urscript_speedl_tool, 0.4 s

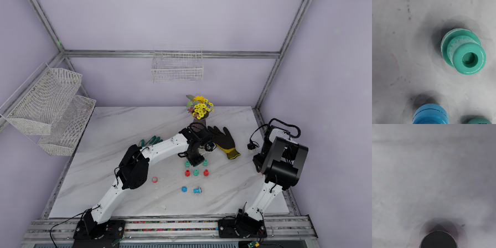R 403 828 393, 7 97 -22, 90 3 43, 50. L 56 816 423, 14 99 8, 50 -1 -86, 17. Camera 866, 1 77 64, 100 -1 0

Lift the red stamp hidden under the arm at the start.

speedl(in_tool([0.000, 0.000, 0.027, -0.02, 0.00, 0.01]), a=5) # right
rq_move(124) # right
speedl(in_tool([-0.008, 0.001, 0.036, 0.02, 0.00, 0.02]), a=5) # left
rq_move(255) # left
